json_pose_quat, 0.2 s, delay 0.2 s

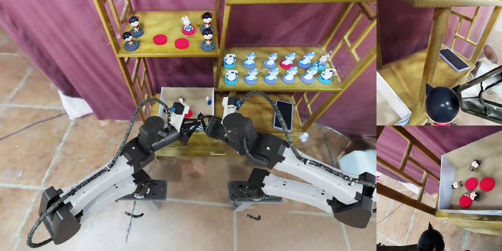R 190 -28 253, 74 54 -39, 19 -73 -66, 39. L 190 8 232, 57 -80 -18, -77 -60 24, 15. Camera -196 17 839, 52 3 -85, 2 -100 -2
{"right": {"position": [0.190, -0.028, 0.253], "rotation": [0.362, -0.831, 0.068, -0.417], "gripper": 0.039}, "left": {"position": [0.190, 0.008, 0.232], "rotation": [0.360, 0.720, -0.266, 0.530], "gripper": 0.015}}

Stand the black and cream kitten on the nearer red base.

{"right": {"position": [0.198, -0.015, 0.252], "rotation": [0.375, -0.828, 0.058, -0.413], "gripper": 0.038}, "left": {"rotation": [0.360, 0.720, -0.266, 0.531], "gripper": 0.011}}
